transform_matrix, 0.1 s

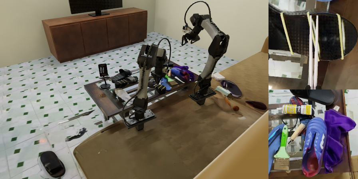R 287 -322 318, 49 2 -87, 1 -100 -1, 93. L 199 9 94, -1 2 -100, -98 -21 1, 7. Camera -754 717 826, 73 -39 -56, -47 -88 -1
right matrix: 0.870 0.013 0.493 0.287 0.005 -1.000 0.018 -0.322 0.493 -0.013 -0.870 0.318; gripper: 0.093
left matrix: 0.213 -0.977 -0.013 0.199 -0.977 -0.213 0.019 0.009 -0.021 0.008 -1.000 0.094; gripper: 0.007

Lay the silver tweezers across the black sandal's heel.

right matrix: 0.870 0.013 0.493 0.287 0.005 -1.000 0.019 -0.321 0.493 -0.014 -0.870 0.317
left matrix: 0.169 -0.986 0.000 0.194 -0.986 -0.169 0.002 -0.007 -0.002 0.000 -1.000 0.106; gripper: 0.000
